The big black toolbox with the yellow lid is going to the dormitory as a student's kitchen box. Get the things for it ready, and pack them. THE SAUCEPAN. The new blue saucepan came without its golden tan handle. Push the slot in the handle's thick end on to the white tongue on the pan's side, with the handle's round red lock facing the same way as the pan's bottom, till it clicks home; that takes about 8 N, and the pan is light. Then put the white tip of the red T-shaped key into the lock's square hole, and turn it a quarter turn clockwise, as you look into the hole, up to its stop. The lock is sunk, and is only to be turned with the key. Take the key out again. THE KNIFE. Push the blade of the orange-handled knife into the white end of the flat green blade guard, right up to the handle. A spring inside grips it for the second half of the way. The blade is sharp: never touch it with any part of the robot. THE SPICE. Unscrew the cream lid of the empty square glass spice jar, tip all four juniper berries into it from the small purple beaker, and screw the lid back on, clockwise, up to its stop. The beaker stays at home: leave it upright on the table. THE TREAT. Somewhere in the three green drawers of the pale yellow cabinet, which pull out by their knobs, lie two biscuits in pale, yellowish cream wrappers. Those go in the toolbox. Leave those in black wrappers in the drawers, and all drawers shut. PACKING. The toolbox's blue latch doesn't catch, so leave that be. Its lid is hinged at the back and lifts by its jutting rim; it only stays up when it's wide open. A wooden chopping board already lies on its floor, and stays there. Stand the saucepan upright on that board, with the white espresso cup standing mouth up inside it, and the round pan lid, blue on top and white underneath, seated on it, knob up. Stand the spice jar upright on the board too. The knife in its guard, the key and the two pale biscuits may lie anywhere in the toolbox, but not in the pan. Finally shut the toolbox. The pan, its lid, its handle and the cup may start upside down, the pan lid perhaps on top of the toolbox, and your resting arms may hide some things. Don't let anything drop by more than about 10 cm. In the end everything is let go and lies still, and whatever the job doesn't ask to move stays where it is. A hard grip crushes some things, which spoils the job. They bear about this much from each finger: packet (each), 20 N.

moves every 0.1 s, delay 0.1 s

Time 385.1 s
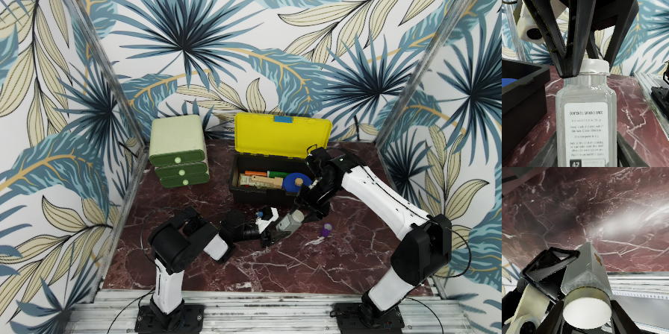C552 R540684347456588483582531452042 L535697345598509519520492402045

R505501503484532493490 L500498500
R505501503485530493490 L500498500
R505501503486529494490
R505500503486528494490
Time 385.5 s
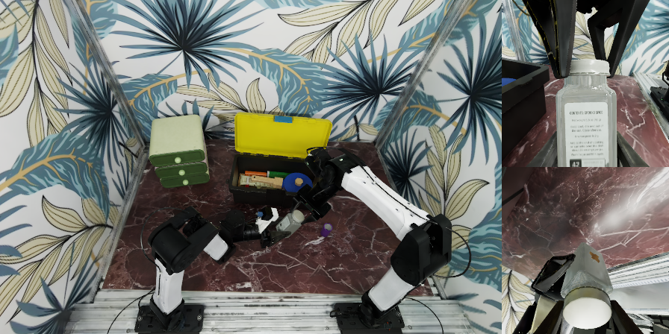C552 R540684347456588483568520429042 L535697345598509519520491402045

R505500503487527494490 L500498501
R505501503487527494490 L500498501
R500500500500500500490 L500498502
R500500500500500500490 L500498503503498500490
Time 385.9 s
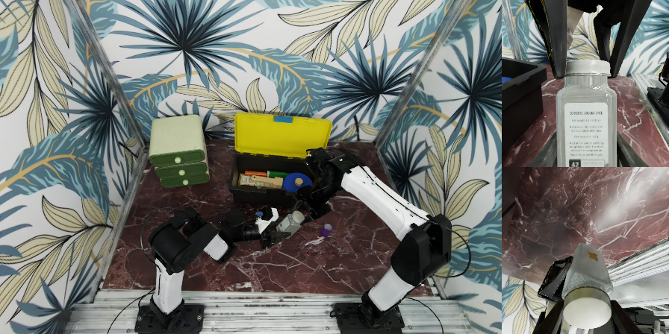C552 R540684346456588482558512419042 L535697344598509517518489402045

L499498504504498500490
L500498502
L500498501
L500498501
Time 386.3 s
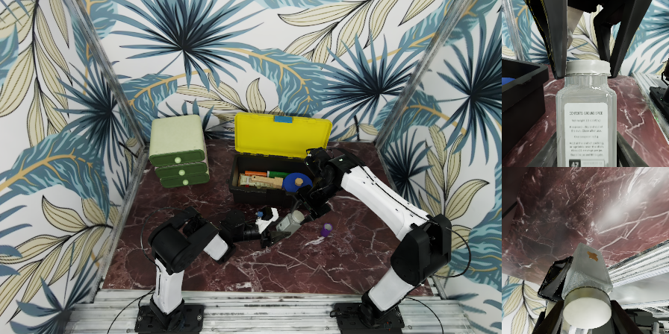C552 R540684347456588483559513420042 L535697345598509519519491402045

L500498501
R501500498498502500490 L500498500
R501500498498502500490 L500498500
R501500498495509498490 L500498500
R501500498491515497490 L500498500
R501500498491515497490 L500498500
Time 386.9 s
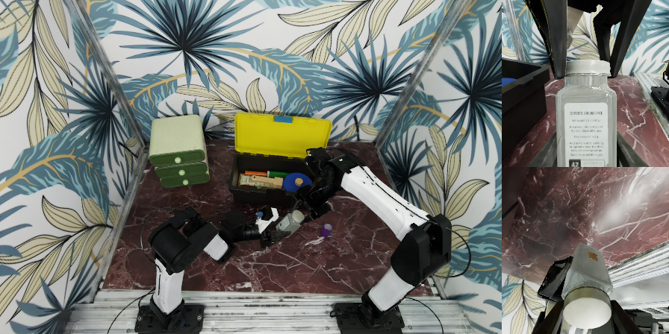C552 R540684347456588483559514420042 L535697345598509519520492402045

R501500499492514498490
R501500499492514498490
R501500499492513498490 L500498501
R501500499495507499490 L500498501
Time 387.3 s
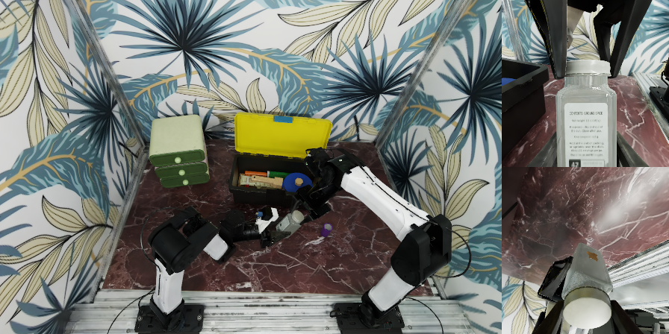C552 R540684347457589483558513420042 L535697345598509518519491402045

R501500499498501500490
R501500499498501500520 L500498501
R501500499498501500520 L500498501
R501500499498502500519
R504500501 L499512497493501504490
R505500501 L499520495489501506490
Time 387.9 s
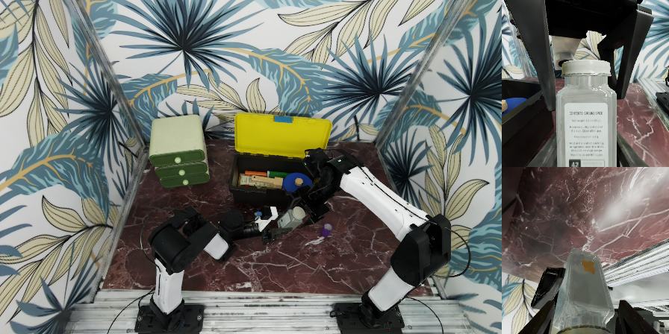C552 R539684346456588482558513420061 L536691346598501521521501402045

R506500501 L499521495489501506490
R506499501501501497500 L499521495489501506490
R506499502503500495500 L499521496489501506490
R505499502507499491500 L498520496490501506490
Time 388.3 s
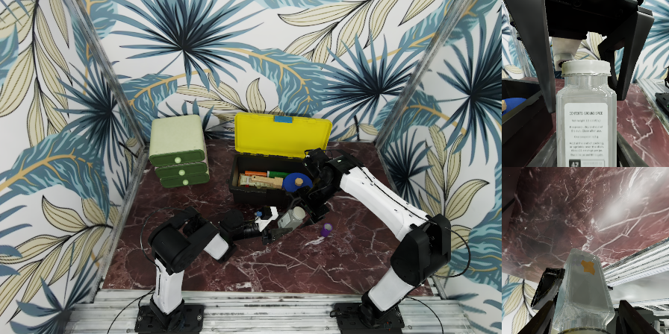C552 R539684346456588482558513420062 L536691346598501520520500402045

R505499503511499488500 L498518497492501506490
R503498503514498487500 L498514498494500505490
R504496504516498487500 L498509499496500503490
R504494506516499489500 L499504500
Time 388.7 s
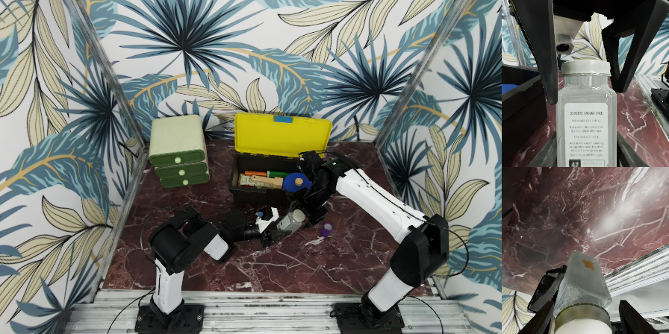C552 R539686345467593486562510422062 L536696345598507519520493402045

R505494507515500490500
R505494507512501494500 L500498501
R504494508510501496500 L500497501
R503493507508501498500 L500497501
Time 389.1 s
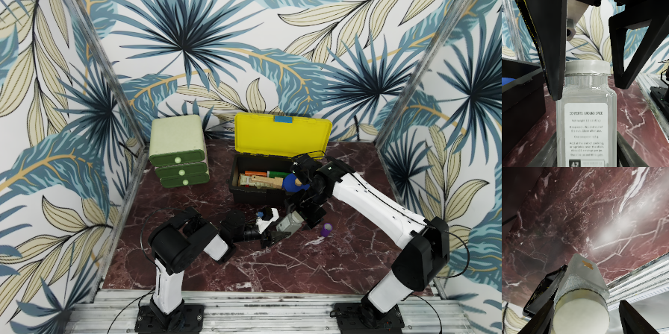C552 R540687345475597493564511424062 L535697345598509519520491402045

R502492507507501499500 L501496500
R502492506506500500500 L501496500
R502492506506500500500 L500496500
R500492505506500501500 L500496501
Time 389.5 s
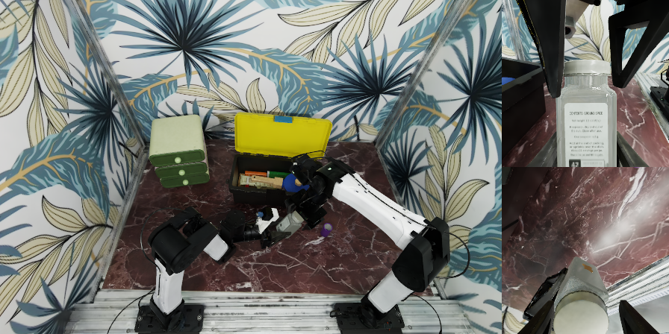C552 R541687346477597495564511424062 L535697345598509519520491402045

R499493504504500501500 L500496501
R499496502 L501497500
R499499502 L501498500
R498499502
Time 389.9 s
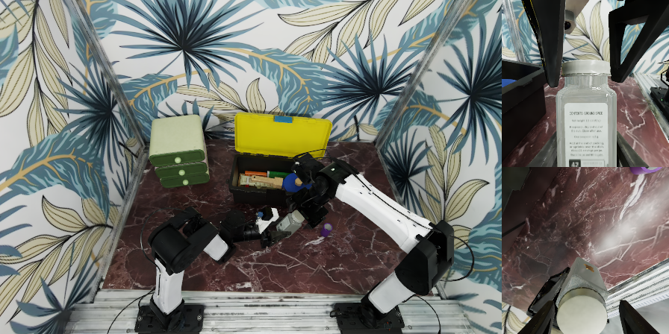C552 R541685346477597499564514424062 L535696345598508519520492402045

R498500501
hold
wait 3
R498499502
R497499503
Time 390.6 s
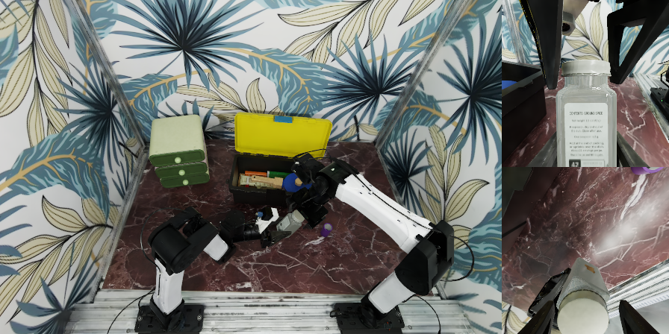C552 R541685346477597499564515424062 L535696345598508519520492402045

R498500502500500500460
R499503500499500500460
R499505500498500500460
R499504500498500500460
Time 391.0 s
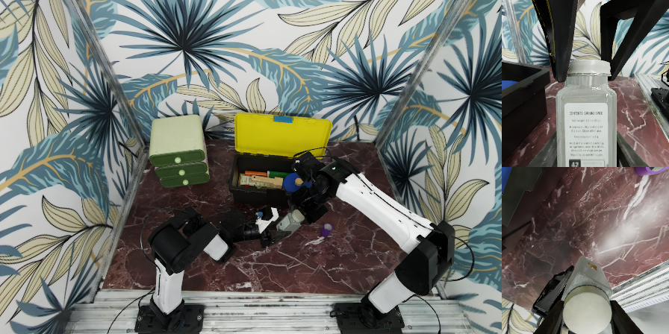C552 R540683347476597501563516424042 L535696345598508520520492402045

R499504500498500500460
R499504500499500500460
R499504500 L500500501500500500528
R499504500 L500500501500500500528
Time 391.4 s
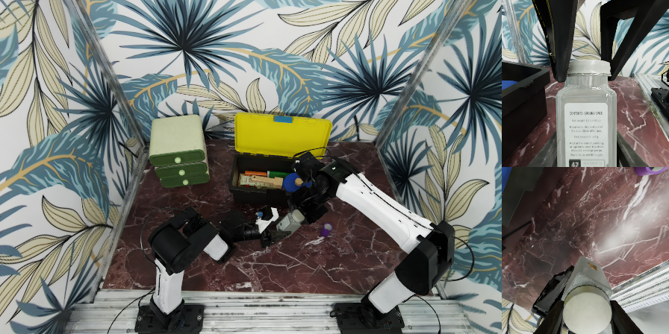C552 R540683347476597501564516424042 L535696345598508520520492402046

R499504500 L500500500500500500525
L500504499
R501499498 L499505499
R501499498 L499505499
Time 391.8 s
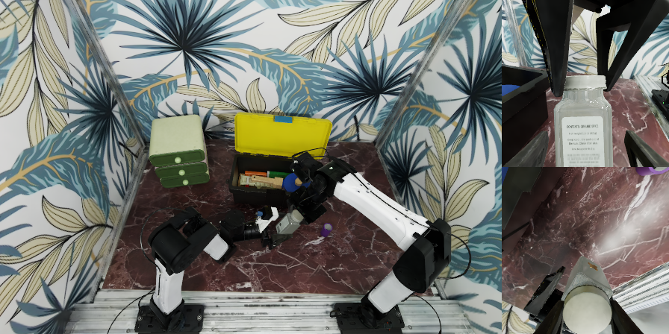C552 R540685348477597500564515424042 L536695345598506520520494402072

R502498498 L490505498
R501497498 L481504496
R501497499 L468503494498499503500
R501497499 L458500493499498503500
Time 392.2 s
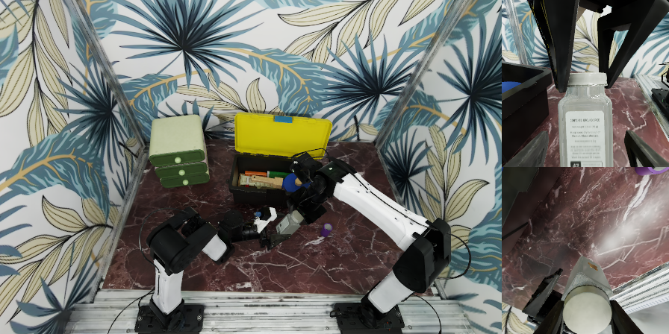C552 R540686348477597499564514424042 L533695345598507521521493403072

R501496499 L467499493
R498491503503497500490 L467501494497496504500
R496487507505494499490 L465504495495492506500
R496488508504494499490 L470506495494493506500
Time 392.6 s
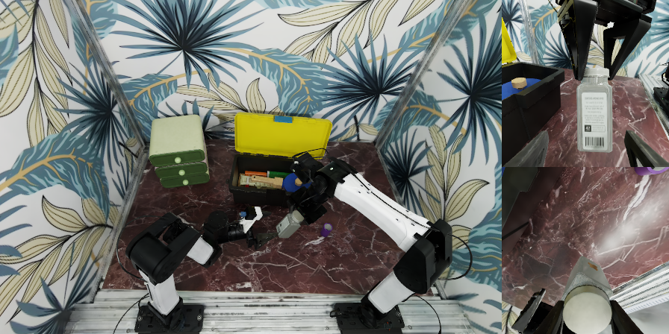C552 R540685347477597500564515424042 L521692345596507527527494404072

R492482515508489498490 L468505501494488508500
R491481521510485496490 L465509505491483510500
R488480527513481494490 L456510507489478512500
R487481531515479493490 L453511510488475513500
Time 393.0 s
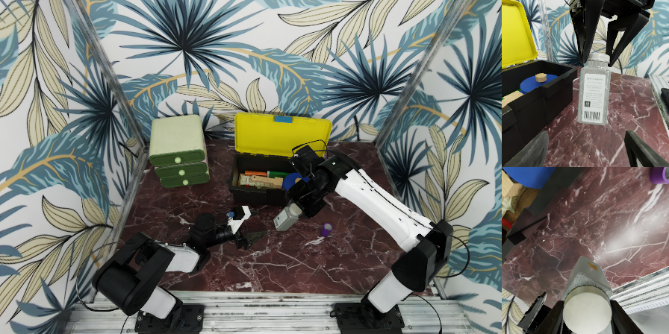C552 R537677351475597506570523432042 L511687345592510538539495408072

R488484531515477492490 L453517511485474514500
R488485531516477491490 L452525510483474515500
R488487532517476491490 L450529509481474516500
R487488532517476491490 L449528509481473516500
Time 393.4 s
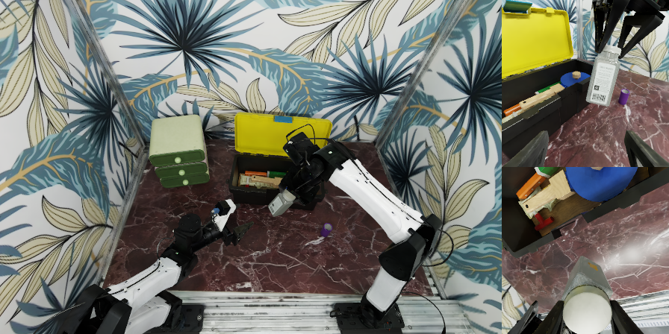C552 R532670360475595517582530451042 L498680348579517560561495421072

R486489534517476491490 L450524510482473515500
R485490536518476492490 L450517511484473514500
R484492536518476492490 L449514511485473514500
R484493536519476492490 L449513509485473513500
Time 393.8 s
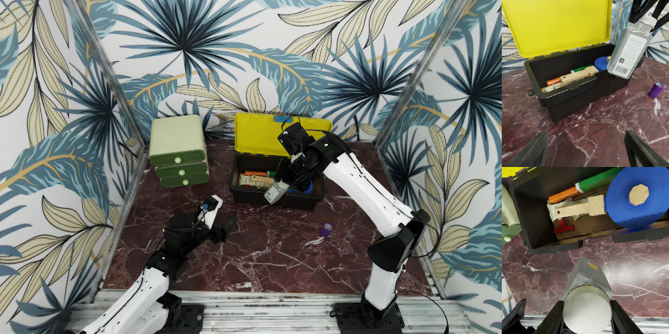C552 R528665368475593526592531475042 L484681351558531575580495440072

R486495530515482494490 L462513505488481510500
R485496530515483495490 L465512503489482509500
R485496530515484496490 L468511503490483508500
R484496532515485497490 L469505504492484507500
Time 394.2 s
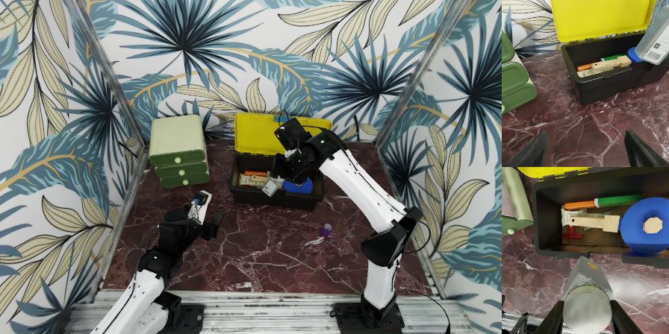C552 R525663373474591531596529496042 L473682354539542582591499458072

R484496532515486497490 L472502504494486506500
R485496532515487498490 L477502502494488504500
R487497530514488498490 L482503501495490504500
R488497528513490499490 L485502501495492503500
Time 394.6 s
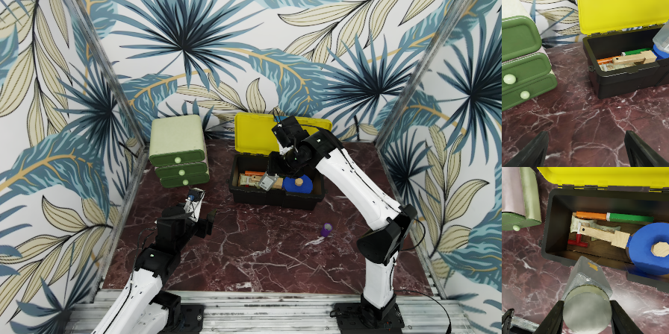C552 R522663377471589536596526512042 L466682355526547584595503469072

R489499526511492499490 L487502501496493502500
R489500525510493499490 L490502501497495501500
R489502525509494499490 L494503500497496500500
R489502525510493499490 L495503500497497500500
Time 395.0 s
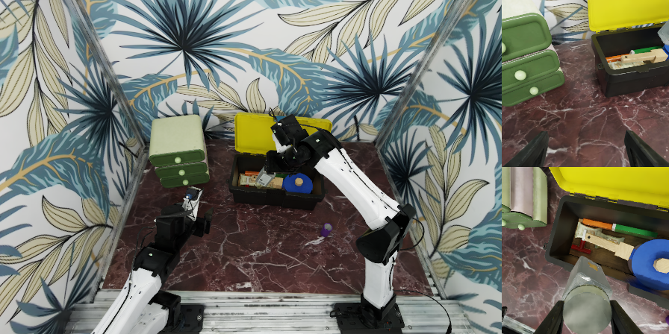C552 R520662380469587539595524522042 L463681355521548585596505473072

R490500524510494500490 L496503500497497500500
R492499522508496500490 L497502500498498500500
R494501519506498500490 L497502500
R495502518505499500490 L498501500
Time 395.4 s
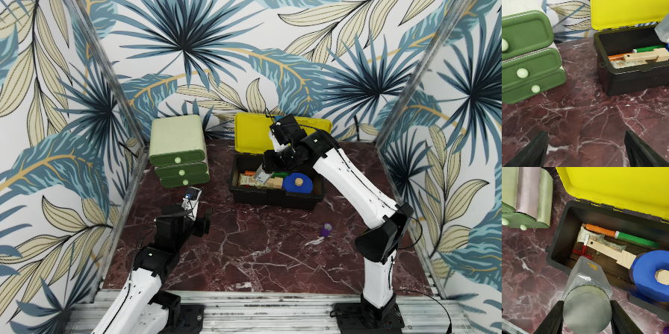C552 R518662382468585541594522527042 L462682355520549585597505474072

R495501517505500501490
R495501517505500501490
R496500515504500501490
R497499511503500501490
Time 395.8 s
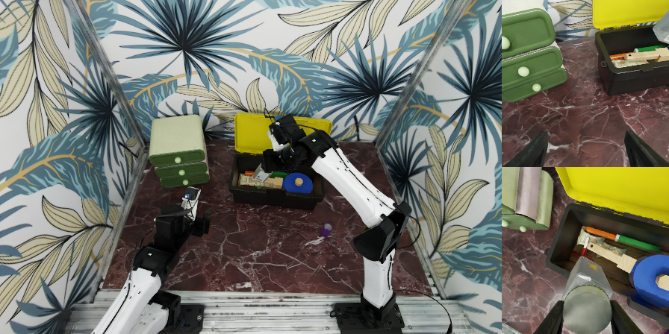C552 R517663384467585542593522529042 L462682355519550584597504475072

R499496506
R500495502
R500496500
R501497499
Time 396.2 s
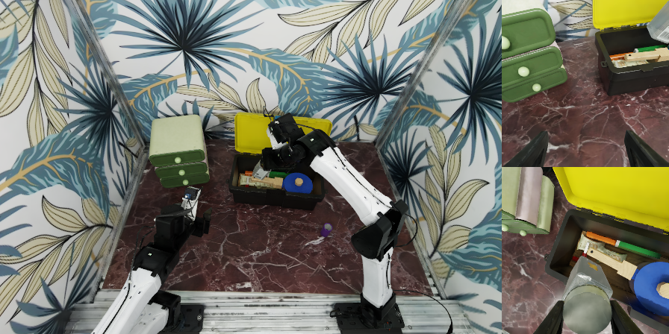C552 R517663386467584544593522529042 L462682355519550584597504475072

R501498499
R501498499
R501498499
R501498499
R501498499
R501499499
R501499499
R501499499
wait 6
R501504498499499498490
R501508498498499496490
R502517498496497493490
R502525498495496491490
R500537499493494488490
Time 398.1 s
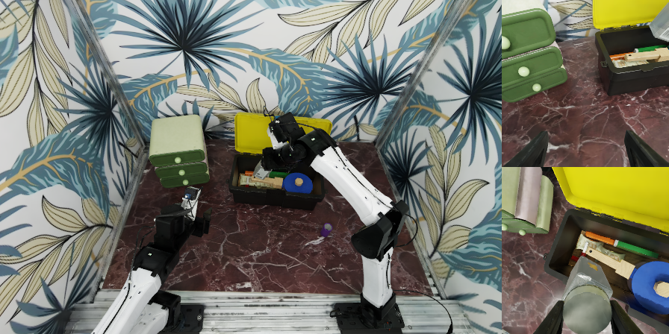C552 R517663386468584544593520530042 L462682355519550585597504475072

R499548500490494485490
R498553501489494485490
R499552501490494485490
R500549500491494486490
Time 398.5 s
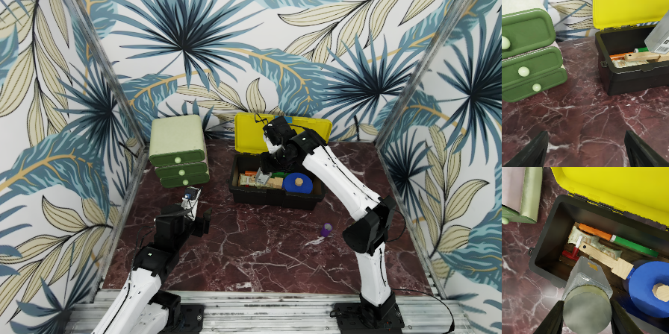C552 R517672387475589537594513533042 L462682355519550585597504475072

R499546501492495487490
R499546501493495488490
R499545500493496488490
R500538498493497490490
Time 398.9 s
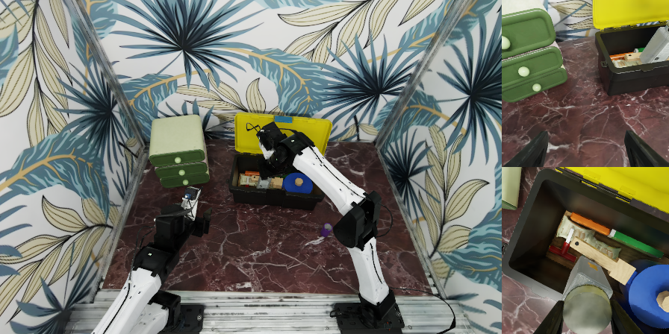C552 R517683389482593532593506536042 L462682355519550585597504475072

R499535497494497491490
R499532496495497493490
R499530496495497493490
R499529496495498493490
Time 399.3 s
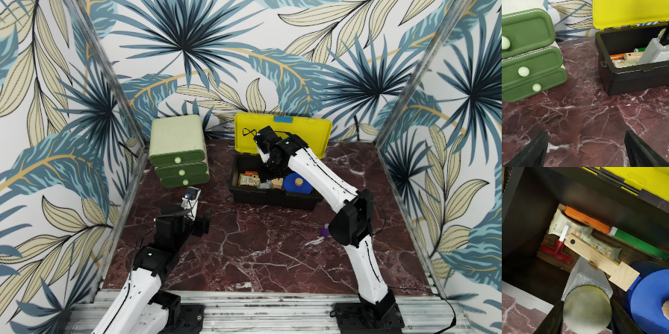C552 R517688389486595529593502537042 L462682355519550585597504475072

R498531496495498493490
R498531496496498494490
R498529495496498494490
R497527495496498495490
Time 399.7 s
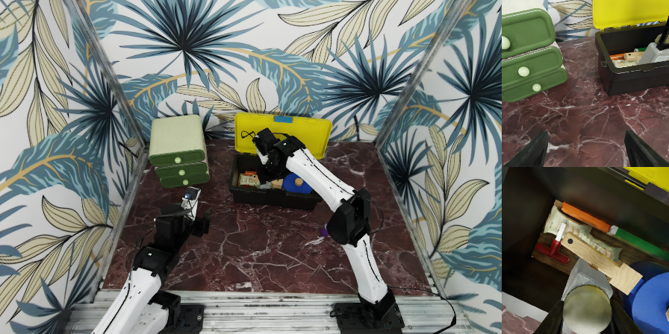C552 R517692390488595528593501537042 L462682355519550585597504475072

R497526495496498495490
R497528495496498495490
R497528495496498495490
R498528495496498495490
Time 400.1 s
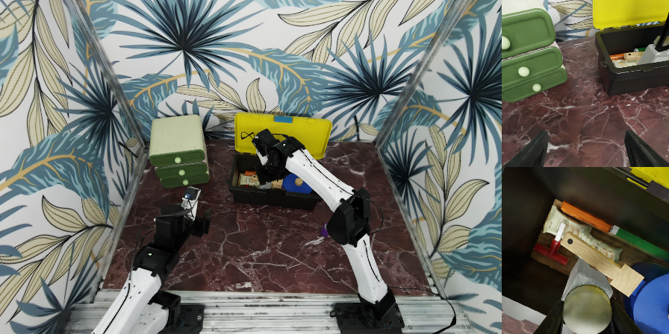C552 R517692390488595528593500537042 L462682355519550585597504475072

R498526495496498495490
R498525495496498495490
R498524494496498495490
R498524494496499495490
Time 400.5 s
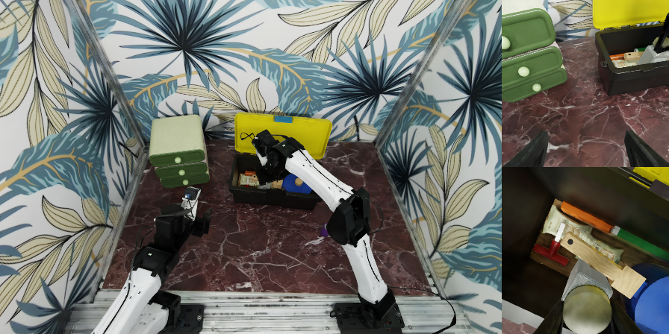C552 R517693390488595528593500538042 L462682355519550585597504475072

R499522494496499495490
R500516495497499497490
R501507496
R502507497
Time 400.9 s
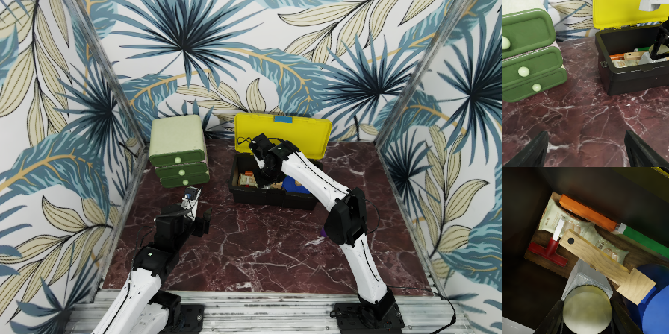C552 R516697390491596527592498539043 L462682355519550585597504475072

R502507496
R502505497
R501504498
R501502498
R501500499
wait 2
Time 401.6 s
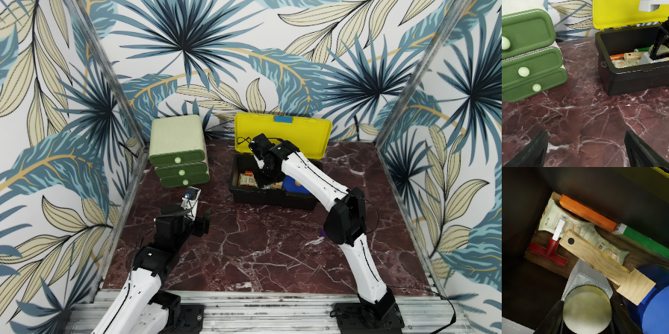C552 R516697390491596527592498539043 L462682355519550585597504475072

R501500499498500499514
R501500498498500499512
R501500498498500500511
R502499497
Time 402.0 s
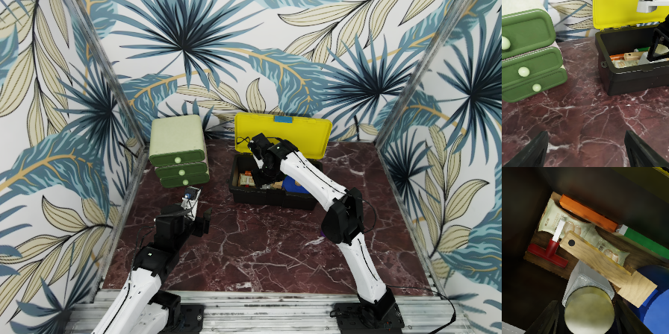C552 R516698390492596526592497539054 L462682355519550585597504475072

R501497498
R501497499
R501492499
R501487499501500502500
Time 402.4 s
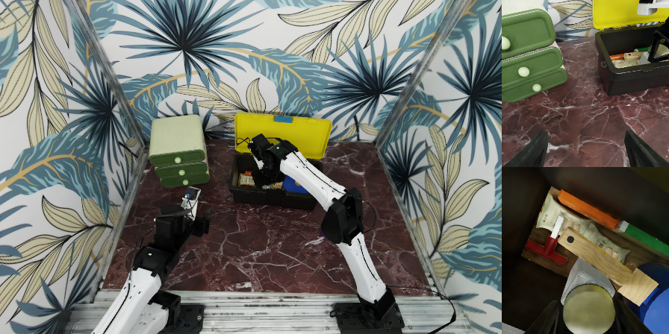C552 R516698389493597525592497539054 L462682355519550585597504475072

R501475498502501504500
R502465497503501506500
R502449497506503510500
R503436495508504513500
